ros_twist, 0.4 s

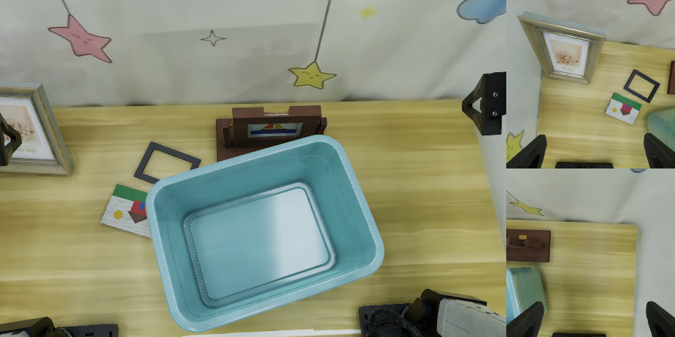R 273 -351 306, 45 1 -89, 2 -100 0, 94. L 266 322 270, 40 -3 -92, 8 -99 6, 94. Camera 59 -5 726, 32 -5 -95, -6 -100 3

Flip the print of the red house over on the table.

right_twist: {linear: {x: 0.000, y: 0.000, z: 0.000}, angular: {x: 0.00, y: 0.00, z: 0.00}}
right_gripper: {position: 0.094}
left_twist: {linear: {x: -0.007, y: -0.073, z: -0.122}, angular: {x: -0.30, y: 0.13, z: 0.62}}
left_gripper: {position: 0.094}
